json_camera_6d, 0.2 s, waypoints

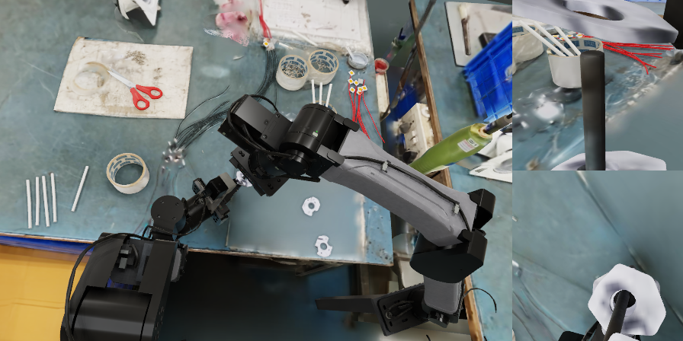R -14 -1 622, -31 12 94, 66 75 12, 41. L -38 27 697, 77 -51 38, 59 79 -15, 7. Camera 744, 13 -39 -91
{"right": {"position": [-0.014, -0.001, 0.622], "rotation": [0.688, -0.654, 0.314, 0.655, 0.746, 0.117], "gripper": 0.041}, "left": {"position": [-0.038, 0.027, 0.697], "rotation": [0.225, -0.342, -0.912, 0.592, 0.792, -0.151], "gripper": 0.007}}

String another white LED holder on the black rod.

{"right": {"position": [-0.014, 0.000, 0.625], "rotation": [0.688, -0.654, 0.313, 0.655, 0.746, 0.119], "gripper": 0.036}, "left": {"position": [-0.038, 0.027, 0.697], "rotation": [0.223, -0.345, -0.912, 0.593, 0.791, -0.154], "gripper": 0.000}}
